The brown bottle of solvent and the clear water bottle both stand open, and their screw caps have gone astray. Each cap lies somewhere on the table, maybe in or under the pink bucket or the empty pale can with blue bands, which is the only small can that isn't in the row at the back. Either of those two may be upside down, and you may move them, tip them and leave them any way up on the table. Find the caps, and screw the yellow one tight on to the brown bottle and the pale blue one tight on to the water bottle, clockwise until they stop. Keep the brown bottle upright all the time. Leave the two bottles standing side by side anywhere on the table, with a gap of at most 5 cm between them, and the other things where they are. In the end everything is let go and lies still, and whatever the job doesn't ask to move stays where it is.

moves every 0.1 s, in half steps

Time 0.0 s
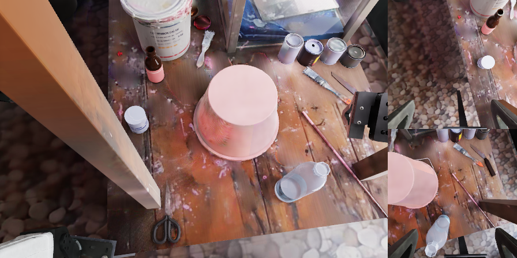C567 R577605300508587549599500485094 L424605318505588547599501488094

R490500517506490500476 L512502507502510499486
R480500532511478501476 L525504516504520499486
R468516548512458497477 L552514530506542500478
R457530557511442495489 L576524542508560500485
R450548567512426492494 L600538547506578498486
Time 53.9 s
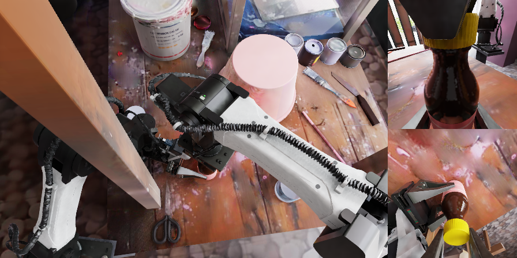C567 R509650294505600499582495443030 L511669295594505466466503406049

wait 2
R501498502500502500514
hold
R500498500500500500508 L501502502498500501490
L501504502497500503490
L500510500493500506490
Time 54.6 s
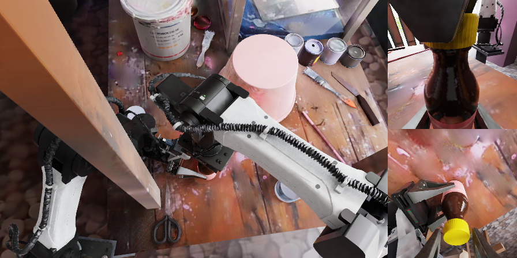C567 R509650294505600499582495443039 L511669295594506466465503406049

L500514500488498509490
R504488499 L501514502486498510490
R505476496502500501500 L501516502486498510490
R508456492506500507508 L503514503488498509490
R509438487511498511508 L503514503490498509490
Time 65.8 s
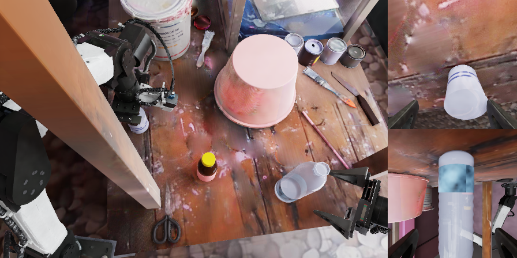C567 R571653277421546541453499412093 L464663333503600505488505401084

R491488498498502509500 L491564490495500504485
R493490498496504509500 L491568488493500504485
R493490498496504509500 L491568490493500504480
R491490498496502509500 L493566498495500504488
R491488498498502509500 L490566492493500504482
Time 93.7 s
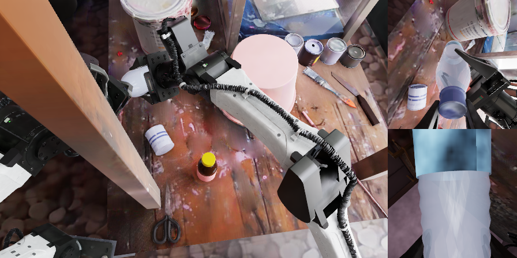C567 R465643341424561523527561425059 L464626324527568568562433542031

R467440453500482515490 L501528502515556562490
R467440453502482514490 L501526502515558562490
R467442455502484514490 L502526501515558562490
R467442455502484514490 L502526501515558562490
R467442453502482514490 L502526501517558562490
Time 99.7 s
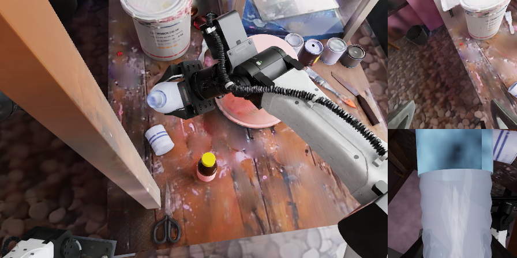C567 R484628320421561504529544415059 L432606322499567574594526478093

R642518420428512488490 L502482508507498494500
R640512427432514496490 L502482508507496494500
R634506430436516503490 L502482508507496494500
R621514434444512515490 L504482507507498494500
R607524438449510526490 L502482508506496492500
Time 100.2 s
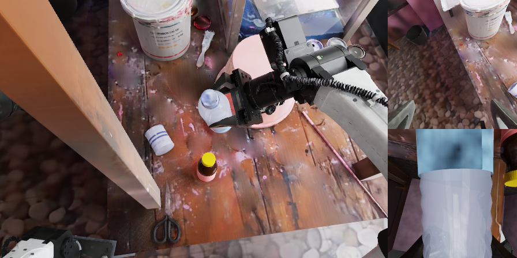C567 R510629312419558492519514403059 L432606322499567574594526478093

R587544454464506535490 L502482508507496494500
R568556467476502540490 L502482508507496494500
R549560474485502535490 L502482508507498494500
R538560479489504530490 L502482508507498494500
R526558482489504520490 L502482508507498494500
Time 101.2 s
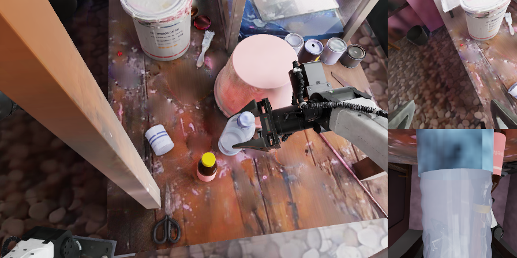C567 R521644308408539489515508401059 L432606323499567575594526478093

R516544481477504498490 L504486505505498495500
R518540481477504498490 L504488505504498493500
R518538476472504497490 L504488505505498495500
R519538472468504496490 L504488505505498495500
R517538472470504496490 L504488505505498495500
R517538472470504498490 L504488505503498495500
R517538472470504498490 L504488505503498495500
R517536472470504498490 L504488505503498495500
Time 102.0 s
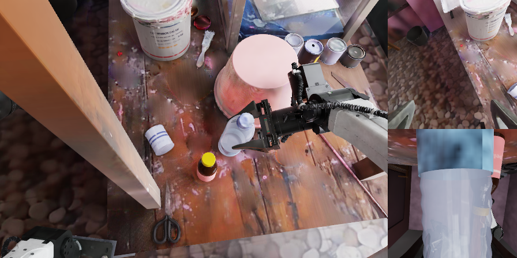C567 R521645307408539489515508401059 L432606323499566575594526478093

R518536474470504498490 L504488505503498495500
R518536474470504498490 L504490505503498495500
R518534474470504498490 L503492503
R518536474470504498490 L502496501
R518536474470504498490 L502496501
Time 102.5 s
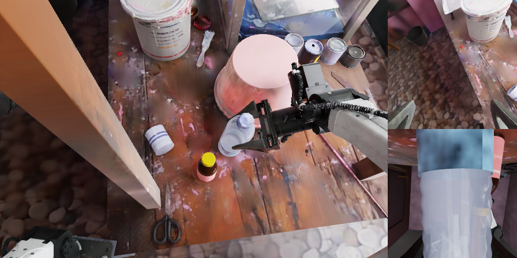C567 R521645307408539489515508401059 L432605323499566575595525479093

R518536474470504498490 L502496501
R518536474470504498490 L502496501
R518534474470504498490 L502496501
R517530477474504497490 L502498501
R509516481481502499490 L502498501
R506508484487502499490
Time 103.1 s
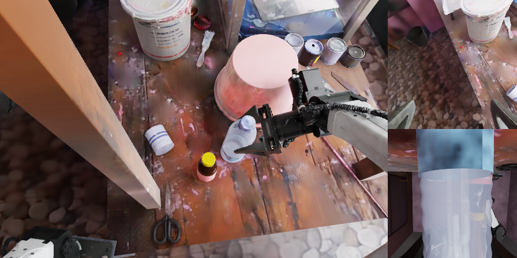C567 R523649306409539488514501401059 L432604323499566575595525480093

R504508484487502499490
R505506486487502499490
R505504488489502499490
R505504488489502499490
R505504488489502499490
R505504488489502499490
R505504488489502499490
R505504488489502499490
R504504491489502499490
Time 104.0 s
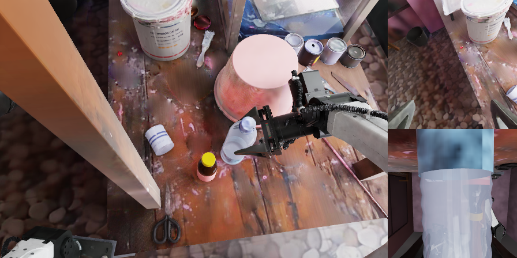C567 R523649305408538487514500401059 L432604323500565576595524480093

R504504491491500498490
R502504491491500498490
R502504493493500498490
R503504495
R501502498
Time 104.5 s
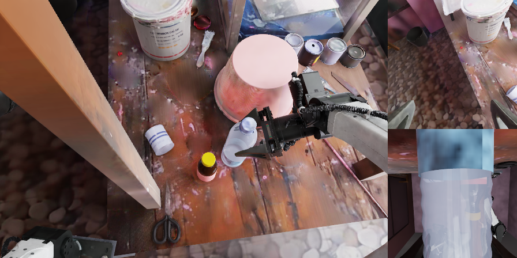C567 R523649304408538486514497401059 L432604323500565576595524480093

hold
hold
R502502499498500499514
R502502499498500499509
R502502499498500499507
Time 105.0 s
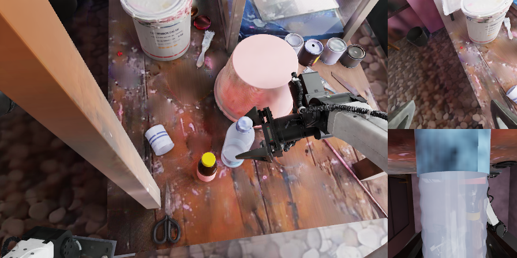C567 R523649304408538486514496401068 L432604323500565576595524480093

hold
hold
hold
hold
R499502502502500499517
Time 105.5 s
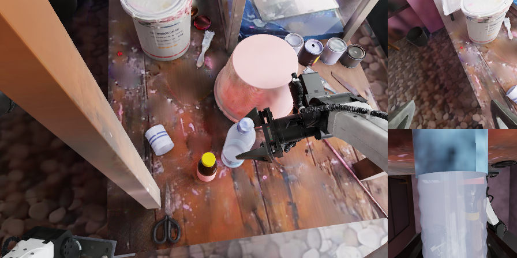C567 R524650304409538486514495401071 L432604323500565576595524480093

R499502502502500499517
R499500502502500499509
hold
hold
hold
R499500502502500499511
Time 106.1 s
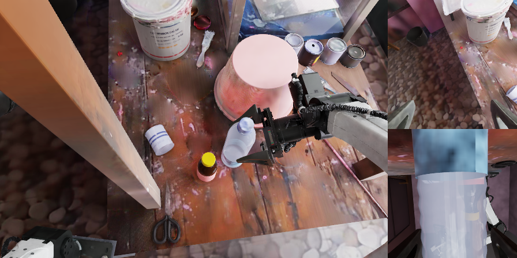C567 R524650304409538486514495401086 L432604323500565576595524480093

R499500502502500499511
R499500502502500499506
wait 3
R501500502
R500500500
R508500492495500497500
R515498486491498496500
R529494484489498497500
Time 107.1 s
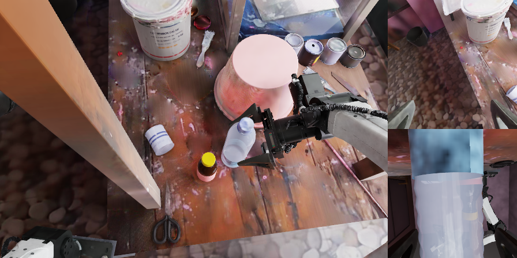C567 R524650303409538485514494401093 L432604323500565576595524480093

R540488487491498496500
R551486490491498498500
R556484491491498498500
R559484490492496492500
R560482486490494486500
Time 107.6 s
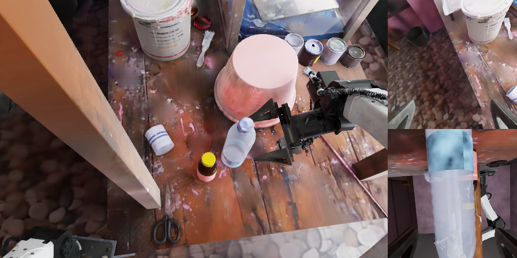C567 R534647306409539486512493401093 L432604323500565576595524480093

R558470486492494477500
R559462488490494470500
R552454492492494465500
R546450494494496462500
R533460491494498469500
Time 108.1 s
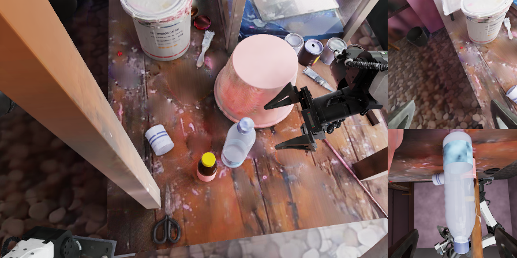C567 R543639310417554487513496401093 L432604323500565576595524480093

R524468487494498477500
R516478483492500486500
R510484483492502492500
R508488490496502495500
R505488496501502498500
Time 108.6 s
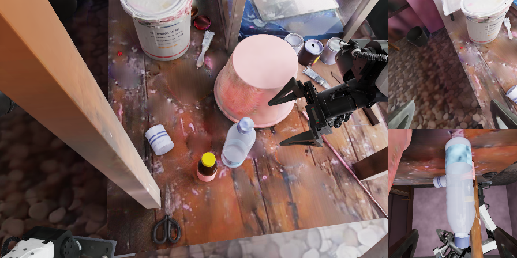C567 R545637310420559487514496401093 L432604323500565576595524480093

R505488496
R505488496
R505488496
R505488496
R505488496
R505488495
R503488495
R501488496
R501488496
R500490494
R500490494
R500490494
R500490494
R500490494
R500490494
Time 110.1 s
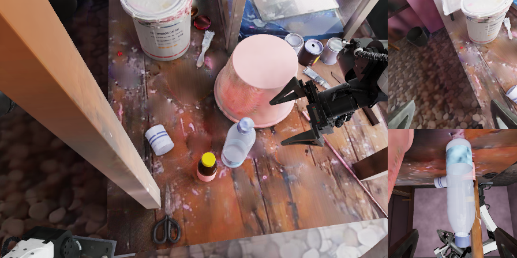C567 R545636311421559487513496401093 L432604323500565576595524480093

R500492494
R501494496
R501500496
hold
hold
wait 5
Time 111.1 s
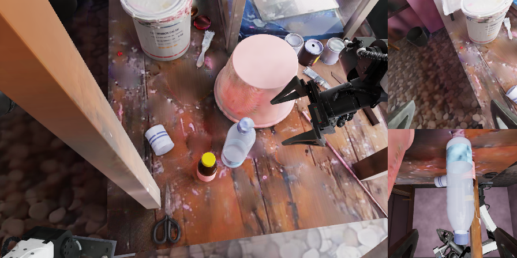C567 R545635310421560488513497401093 L432604323500565576595524480093

hold
hold
hold
hold
hold
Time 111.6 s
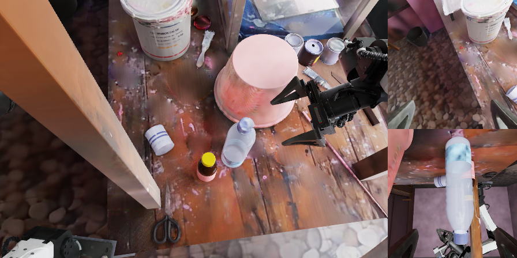C567 R545635310421560488513497401093 L432604323500565576595524480093

hold
hold
hold
hold
hold
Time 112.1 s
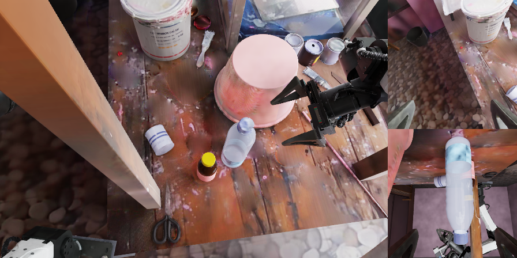C567 R545635310421560488513497401093 L432604323500565576595524480093

done
